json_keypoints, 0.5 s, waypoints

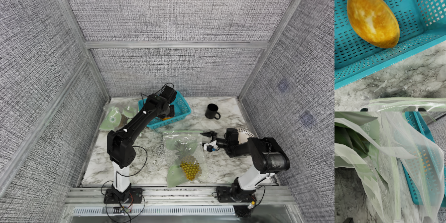R 305 -158 77, 39 87 -28, 60 -1 80, 65. L 397 64 225, 44 -14 -89, -4 -99 14, 46. Camera -121 66 887, 63 0 -78, -1 -100 0
{"right": {"points": [257.3, -263.2, 111.2, 279.3, -157.8, 43.1, 330.1, -158.7, 111.7]}, "left": {"points": [343.9, 80.7, 331.8, 395.6, 31.2, 230.0, 398.0, 96.3, 220.8]}}

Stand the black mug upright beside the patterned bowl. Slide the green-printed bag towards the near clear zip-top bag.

{"right": {"points": [261.2, -289.1, 134.8, 284.2, -183.5, 59.8, 344.2, -188.0, 149.8]}, "left": {"points": [379.9, 193.6, 331.4, 434.5, 141.5, 229.9, 441.6, 221.0, 224.4]}}
